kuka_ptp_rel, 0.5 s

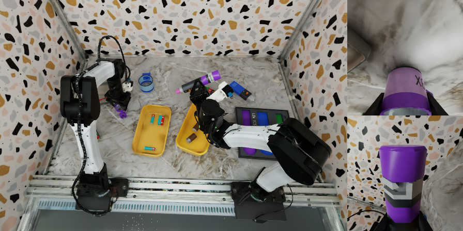R joints 48 89 36 52 41 64, 359 -73 230, 99 11 -1, 4 -45 -89, 35. L joints -4 124 94 -70 -3 16, 369 290 39, -16 6 -99, -35 -94 0, 52. Camera -136 0 842, 50 3 -87, 3 -100 -2

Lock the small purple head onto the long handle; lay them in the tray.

R: PTP_REL {A1 0.22, A2 0.35, A3 0.07, A4 0.74, A5 0.04, A6 -0.75}
R: GRIP(21.4)
L: PTP_REL {A1 -3.57, A2 0.58, A3 14.50, A4 -17.54, A5 15.29, A6 -28.38}
L: GRIP(38.2)
